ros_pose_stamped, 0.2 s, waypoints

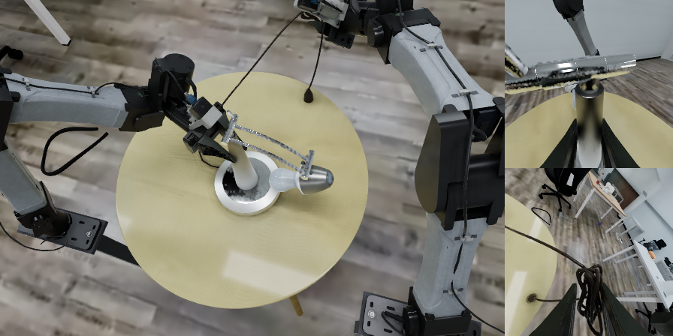R 517 -92 235, 45 79 -42, 79 -13 60, 34. L 210 -4 170, -38 -91 -19, -92 39 -1, 31. Camera -61 -193 774, 37 22 -90, 27 -95 -13
right_pose: {position: {x: 0.5166, y: -0.0922, z: 0.2350}, orientation: {x: -0.533, y: -0.655, z: -0.529, w: 0.088}}
right_gripper: {position: 0.0342}
left_pose: {position: {x: 0.2099, y: -0.0040, z: 0.1698}, orientation: {x: 0.423, y: -0.645, z: 0.357, w: 0.527}}
left_gripper: {position: 0.0306}

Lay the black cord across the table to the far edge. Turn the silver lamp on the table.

right_pose: {position: {x: 0.5163, y: -0.0920, z: 0.2353}, orientation: {x: -0.535, y: -0.652, z: -0.529, w: 0.091}}
right_gripper: {position: 0.0062}
left_pose: {position: {x: 0.2118, y: -0.0043, z: 0.1641}, orientation: {x: 0.433, y: -0.643, z: 0.351, w: 0.526}}
left_gripper: {position: 0.0690}
